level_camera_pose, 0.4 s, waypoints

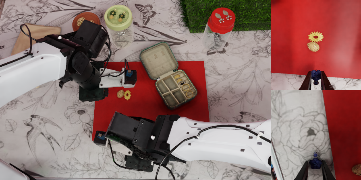R -42 701 116, -29 95 5, 19 1 98, 26. L -127 672 281, 20 98 5, 2 5 -100, 17. Camera 720, -5 92 39, 100 6 0
R490675279471595505519501598026 L468668320520598505502505400017

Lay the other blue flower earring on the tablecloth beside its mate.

R490675279471595505519501598025 L469668321520598506502506400015
